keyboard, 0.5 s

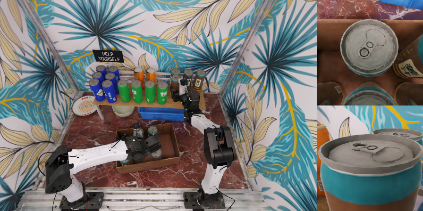R 114 628 656, -41 0 91, 91 -1 41, 56. L -90 753 349, -11 77 63, 99 0 17, 71. Camera 896, 1 78 63, 100 -2 0

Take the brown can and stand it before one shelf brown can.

R> f1 s1 x10 L> a2 f4 s1 j1 x1
